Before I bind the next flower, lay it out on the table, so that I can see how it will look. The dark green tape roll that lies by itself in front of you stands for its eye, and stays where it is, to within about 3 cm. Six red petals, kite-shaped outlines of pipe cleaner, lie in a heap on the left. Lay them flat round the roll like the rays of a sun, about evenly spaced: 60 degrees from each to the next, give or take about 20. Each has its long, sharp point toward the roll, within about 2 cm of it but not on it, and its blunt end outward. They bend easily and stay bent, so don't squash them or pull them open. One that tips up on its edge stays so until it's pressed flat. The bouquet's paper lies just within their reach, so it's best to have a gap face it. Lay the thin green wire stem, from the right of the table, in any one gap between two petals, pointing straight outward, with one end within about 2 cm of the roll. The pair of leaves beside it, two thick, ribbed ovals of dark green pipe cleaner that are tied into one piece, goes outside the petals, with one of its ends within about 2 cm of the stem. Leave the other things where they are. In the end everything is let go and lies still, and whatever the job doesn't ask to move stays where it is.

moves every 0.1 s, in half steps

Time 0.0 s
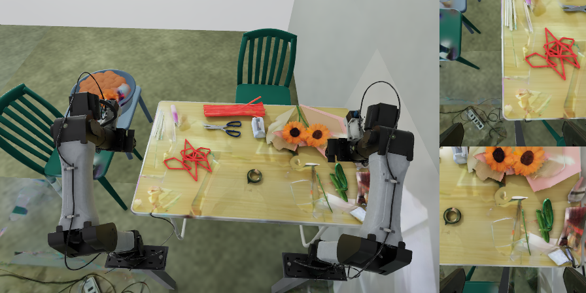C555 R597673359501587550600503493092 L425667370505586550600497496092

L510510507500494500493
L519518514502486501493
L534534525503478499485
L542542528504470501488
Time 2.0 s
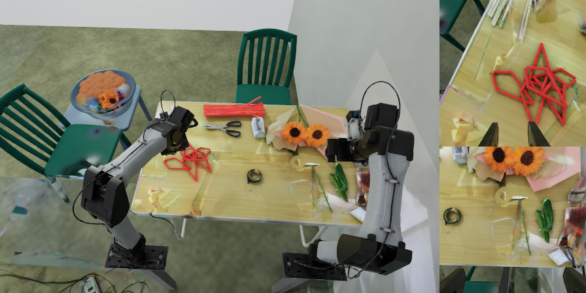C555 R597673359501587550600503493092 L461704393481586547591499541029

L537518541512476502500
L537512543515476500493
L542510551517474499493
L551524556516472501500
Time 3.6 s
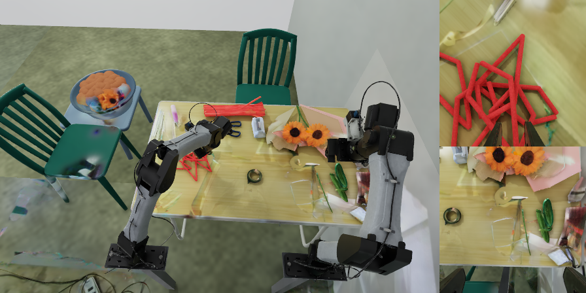C555 R597673359501587550600503493092 L481731409463584540570497571022

L506502514510490503500
L505506512509490505500
L505508512509490505500
L505508512509490505500
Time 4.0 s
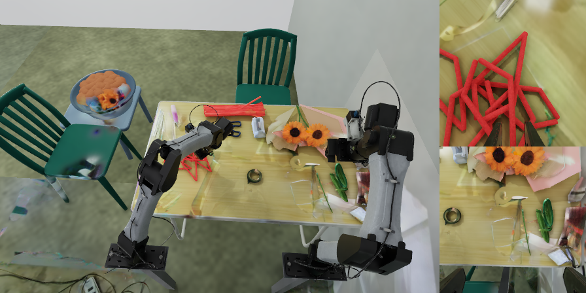C555 R597673359501587550600503493092 L481734410461583539567497574022

L505502512509492505500
L505494512509494505500
L505490512507498504500
L505488512508498502500
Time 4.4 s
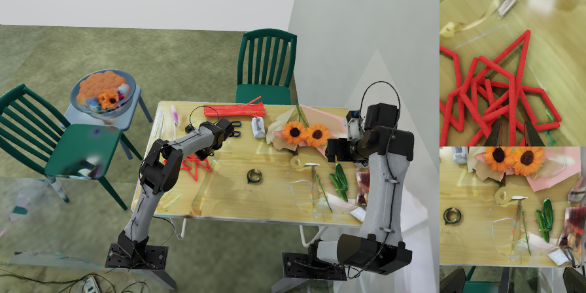C555 R597673359501587550600503493092 L481735410459583539565497576022

L505490512507500504500
L505490512507500504500
L503492509505500504500
L501496504
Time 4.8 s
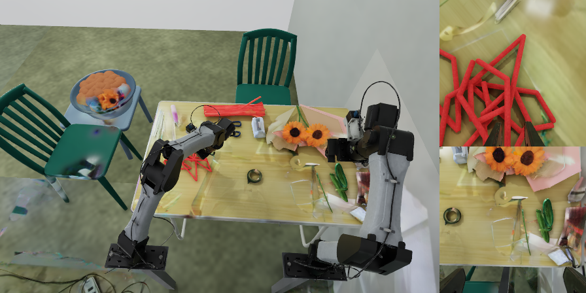C555 R597673359501587550600503493092 L482733411458581541565496576022

hold
hold
hold
hold
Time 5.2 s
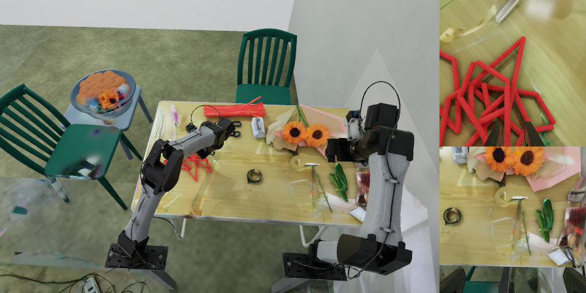C555 R597673359501587550600503493092 L481733411458581541565496576022

L498512499499500502500
L494520500499498504500
L490526497496498505500
L490524497
L490520497497498503500
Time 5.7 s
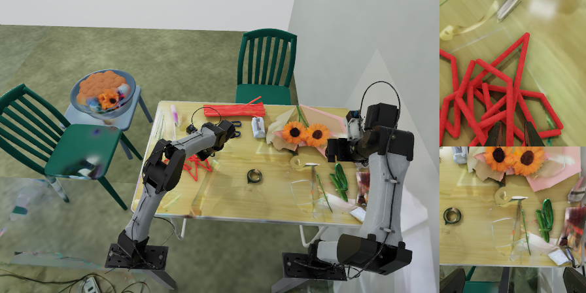C555 R597673359501587550600503493092 L481736411456580540565498576022

L490520497
L490524497496500505500
L491526495494500505500
L493520496
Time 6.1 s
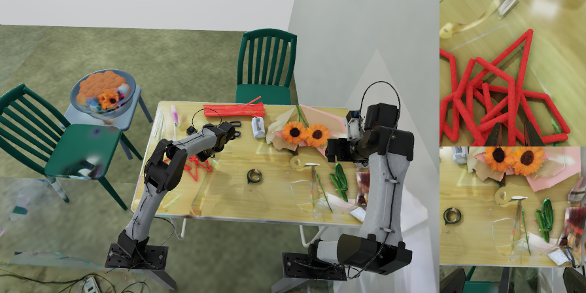C555 R597673359501587550600503493092 L480739410454580538565501576022

L492512498
L494506498
L494504498
L494504498
L494504498
L494504498
L496504499
L496504499
L497504497
L497504497
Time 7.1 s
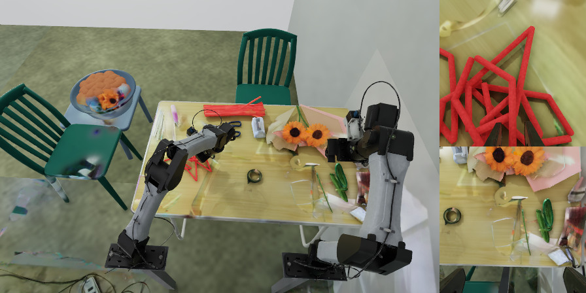C555 R597673359501587550600503493092 L480740410454580538565501576022

L499502497
hold
hold
L501500498500500500478
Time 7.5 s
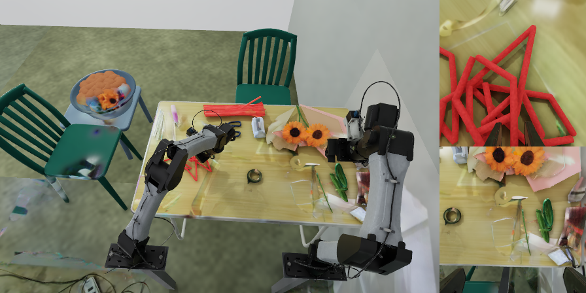C555 R597673359501587550600503493092 L480740410454580538565502576014

L501500498500500500478
L500500500500500500495
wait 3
L501490503503500499499
L503478503506500495499
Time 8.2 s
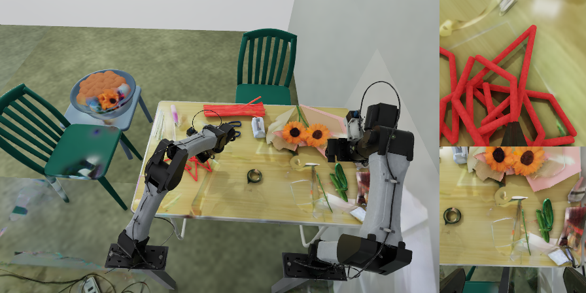C555 R597673359501587550600503493092 L480740410454580538565502576002

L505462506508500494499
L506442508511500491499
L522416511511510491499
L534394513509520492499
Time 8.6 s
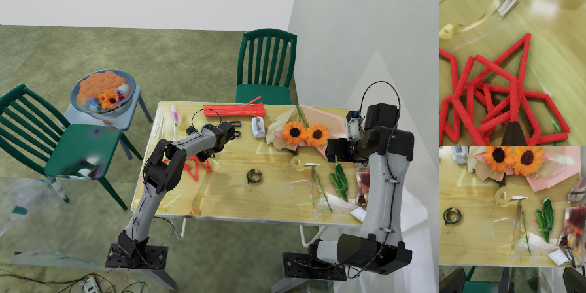C555 R597673359501587550600503493092 L480737410455580539566500575002

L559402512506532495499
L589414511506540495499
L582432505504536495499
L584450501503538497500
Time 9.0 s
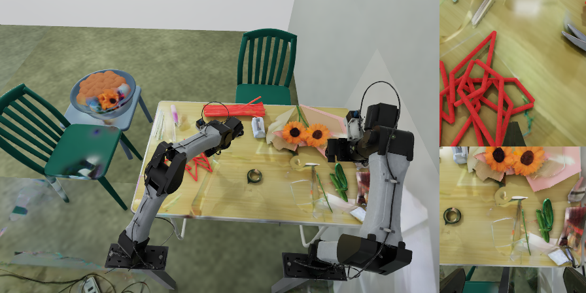C555 R597673359501587550600503493092 L491728411462580547578500562000

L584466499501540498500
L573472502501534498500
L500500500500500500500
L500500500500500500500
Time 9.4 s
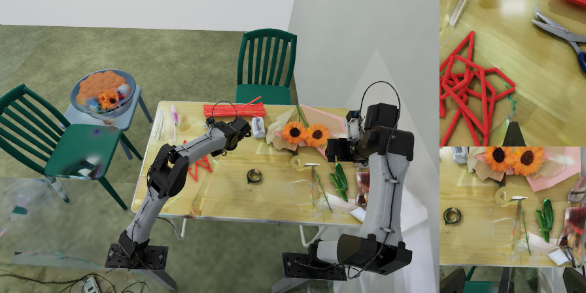C555 R597673359501587550600503493092 L498726409468580552586501552000

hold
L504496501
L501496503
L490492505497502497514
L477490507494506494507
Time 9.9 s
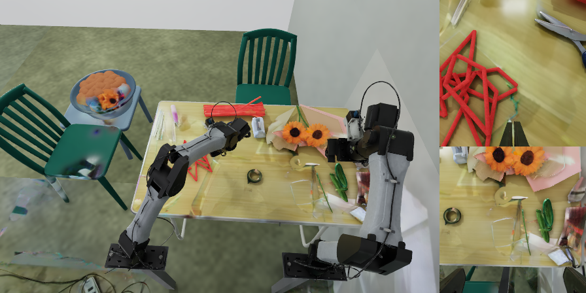C555 R597673359501587550600503493092 L497727409468580551586502551006

L450488511490512491508
L426476514487516488500
L439458512490516486500
L443456513492518487509
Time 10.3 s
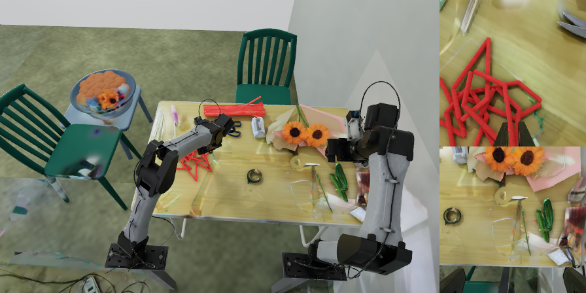C555 R597673359501587550600503493092 L485728412472584546588503548013

L444468512492518487509
L439480506487520488500
L454480506490516491500
L465484506493516489500
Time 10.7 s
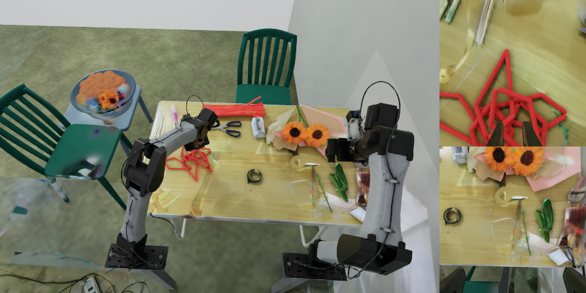C555 R597673359501587550600503493092 L474729413477588542590504543019

L475488505495516488500
L479490502495516488500
L478488503497512491500
L482484505497510491500
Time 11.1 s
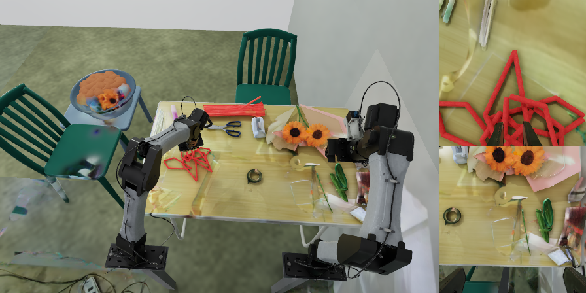C555 R597673359501587550600503493092 L469732413481590538593504537019

L491478503501508490500
L499480504501508490500
L501484503501508490500
L501486503499508489500
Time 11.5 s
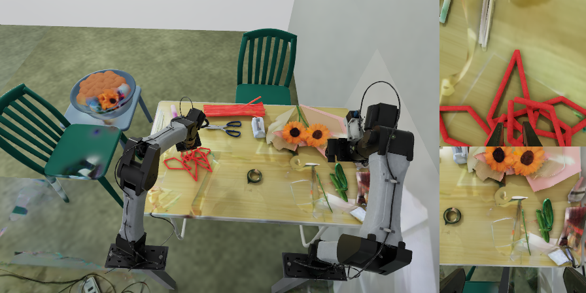C555 R597673359501587550600503493092 L468733413484592537594503534019

L499492502499508491500
L501490503501506492500
L504488501501504492500
L504484501502502492500
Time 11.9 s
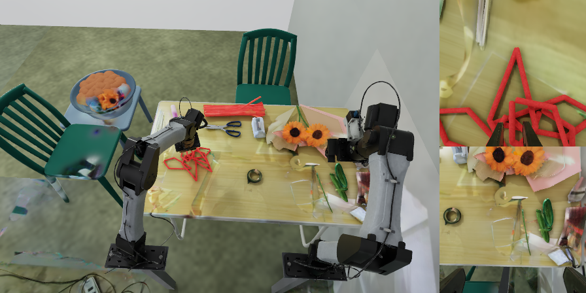C555 R597673359501587550600503493092 L468734412486592536595503532019

L503482503502502492500
L503482503502502492500
L503482505504500493500
L503480505504500495500
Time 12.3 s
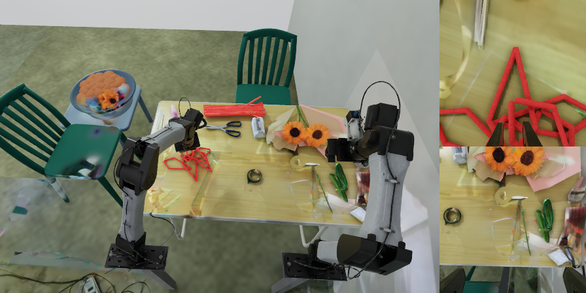C555 R597673359501587550600503493092 L468734412487593536595501531019

L503482503
L501486503
L501492503
L499496502
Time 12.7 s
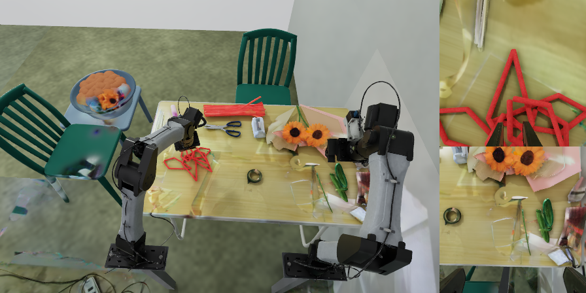C555 R597673359501587550600503493092 L468732413489592537595499531019

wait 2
L500510500
L498520499497500501500
L497528497497500503500
L495534494494502505500
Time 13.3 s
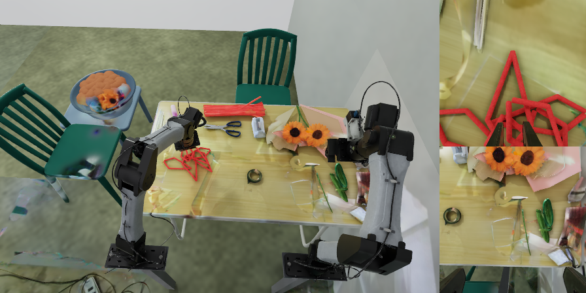C555 R597673359501587550600503493092 L468732413489592537595499531019

L496540492492502504500
L494544492492500506500
L495548490490500505500
L493554489487500507500
L493556487487500507500
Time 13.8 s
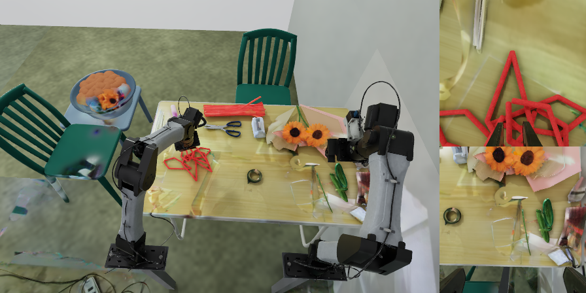C555 R597673359501587550600503493092 L468733413489592537595499530019

L493554489487500507500
L495548490490500505500
L495546490490500505500
L495544490490500505500
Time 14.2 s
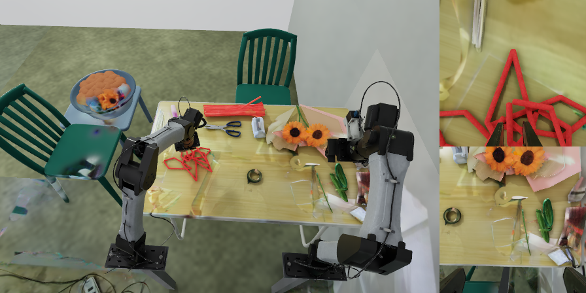C555 R597673359501587550600503493092 L468734413488593536595500530019

L495544490490500505500
L494538492492500504500
L495522494
L498508499
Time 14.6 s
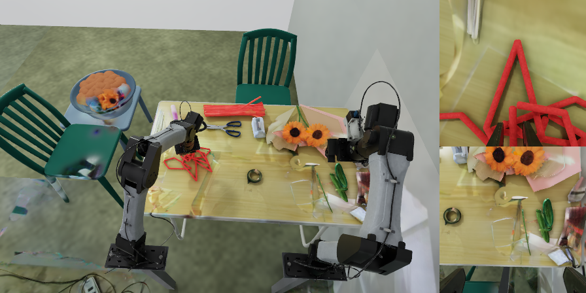C555 R597673359501587550600503493092 L467739412487594532595503530019

hold
hold
L500500500500500500480
L500500500499500502480
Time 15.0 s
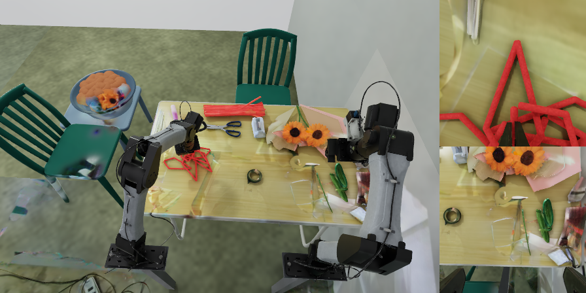C555 R597673359501587550600503493092 L467739412487594533595503530003

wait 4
L501486503504500499499
L503476505507500498499
L504458508509500497499
L505440512514500494499
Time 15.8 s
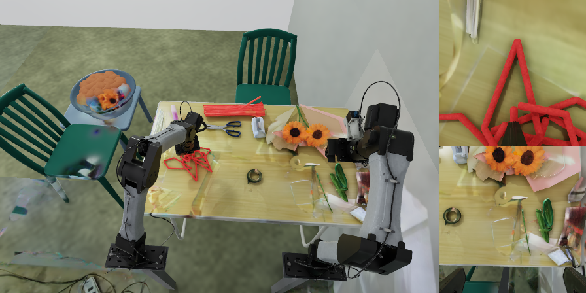C555 R597673359501587550600503493092 L467740412487594532595503530002

L517416514515502492499
L529392514513504492499
L559394519514506488499
L584404525517506485499
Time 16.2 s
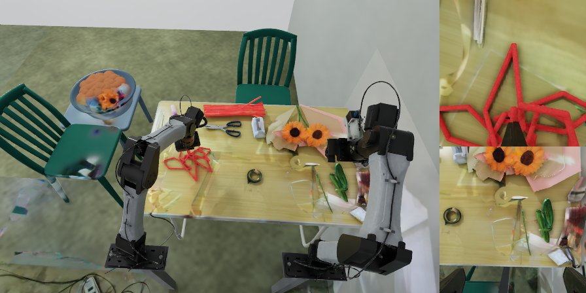C555 R597673359501587550600503493092 L470732412487594533596503529002

L599424513516508484499
L605450506509508484499
L601474500504506487499
L598492502502504486499
